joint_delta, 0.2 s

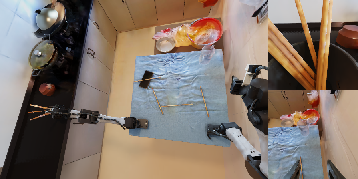R joints 11 53 79 -61 11 9, 252 -291 362, 83 -2 -56, -4 -100 -2, 48. L joints 87 153 128 15 0 0, 44 1049 152, 6 98 -18, 100 -6 0, 77. Camera 2 4 1060, 25 30 -92, 8 -95 -29

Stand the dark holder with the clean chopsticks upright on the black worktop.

R587513478493570584494 L528461467530499498459
